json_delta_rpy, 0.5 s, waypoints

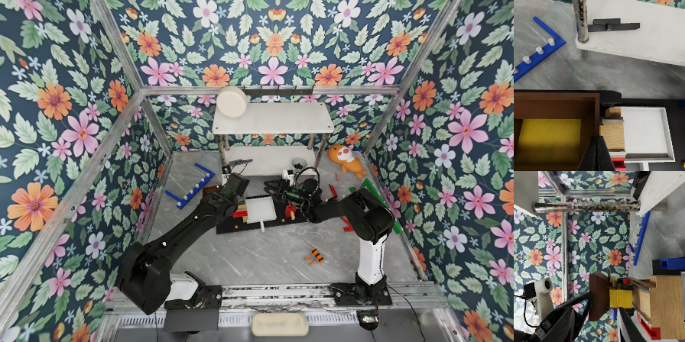R 383 29 173, 37 93 0, 0 0 -100, 39. L 340 172 192, 70 4 -71, 13 -99 7, 4. Camera -125 84 908, 63 -1 -78, -2 -100 0

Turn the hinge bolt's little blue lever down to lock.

{"right": {"position": {"x": 0.1, "y": 0.0, "z": 0.1}, "grip": 0.42}, "left": {"position": {"x": 0.5, "y": -3.5, "z": -1.0}, "rotation": {"roll": 0.3, "pitch": 0.0, "yaw": -0.5}, "grip": 0.00}}
